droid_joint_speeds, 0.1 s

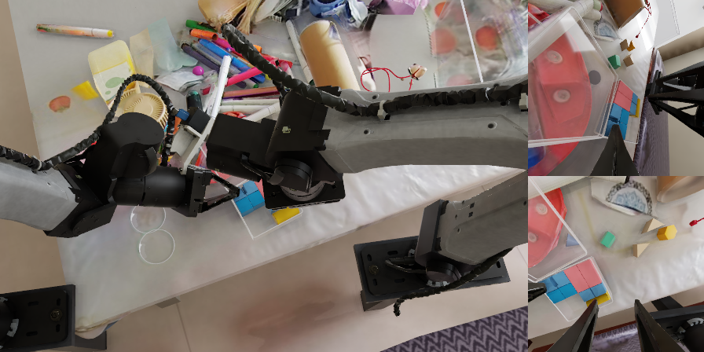R joints 65 81 47 -58 13 67, 122 -139 63, 20 -13 -97, -3 -99 12, 48. L joints -56 100 26 37 28 -39, 142 -36 33, 1 -84 -54, -51 -47 72, 0. Camera -107 -52 700, 37 -5 -93, -14 -99 0

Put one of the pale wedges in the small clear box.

[-0.20, 0.01, 0.04, -0.07, 0.09, 0.47, 0.49, 0.00, 0.00, 0.00, 0.00, 0.00, 0.00, 1.00]
